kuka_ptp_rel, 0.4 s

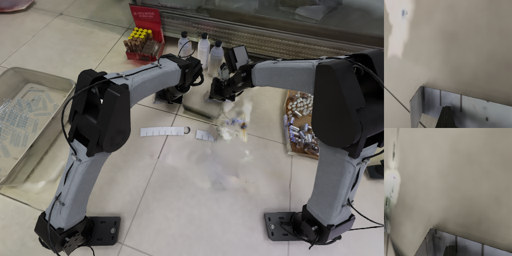R joints 19 128 87 -23 -20 29, 464 -88 16, 29 46 -84, -1 -88 -48, 0. L joints -34 146 121 -65 -35 -33, 458 115 15, 33 47 -82, 6 -87 -48, 0. Camera 56 3 550, 44 -1 -90, -2 -100 0

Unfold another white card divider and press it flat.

R: PTP_REL {A1 3.66, A2 1.20, A3 5.13, A4 -4.99, A5 5.17, A6 1.22}
R: GRIP(53.9)
L: PTP_REL {A1 2.80, A2 -7.41, A3 -11.41, A4 8.22, A5 3.07, A6 3.15}
L: GRIP(62.5)
